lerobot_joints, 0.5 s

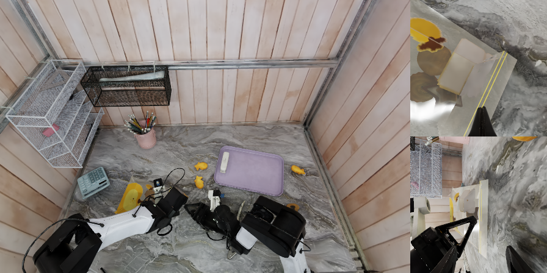R joints 49 116 29 70 -8 80, 267 42 46, 51 81 -29, -5 -31 -95, 57. L joints -43 93 46 -21 -29 -52, 295 143 35, 56 14 -82, 25 -97 1, 0. Camera -61 -26 894, 64 0 -77, -2 -100 -2
{"right_j1.pos": 49.1, "right_j2.pos": 116.3, "right_j3.pos": 29.1, "right_j4.pos": 70.2, "right_j5.pos": -8.4, "right_j6.pos": 79.9, "right_grip.pos": 61, "left_j1.pos": -42.8, "left_j2.pos": 93.4, "left_j3.pos": 45.6, "left_j4.pos": -20.6, "left_j5.pos": -28.7, "left_j6.pos": -52.4, "left_grip.pos": 0}

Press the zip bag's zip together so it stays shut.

{"right_j1.pos": 49.1, "right_j2.pos": 116.3, "right_j3.pos": 29.1, "right_j4.pos": 70.2, "right_j5.pos": -8.4, "right_j6.pos": 79.9, "right_grip.pos": 62, "left_j1.pos": -42.8, "left_j2.pos": 93.5, "left_j3.pos": 45.5, "left_j4.pos": -21.5, "left_j5.pos": -28.7, "left_j6.pos": -52.8, "left_grip.pos": 0}
